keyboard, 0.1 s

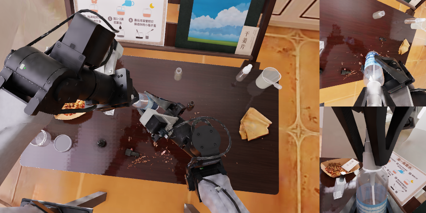R -37 582 160, -75 4 66, 59 -39 71, 37. L -65 520 153, 46 89 9, 89 -46 5, 20. Camera 760, 0 97 25, 100 0 0

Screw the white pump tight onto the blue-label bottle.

R> x6 L> i4 e7 j1 x6
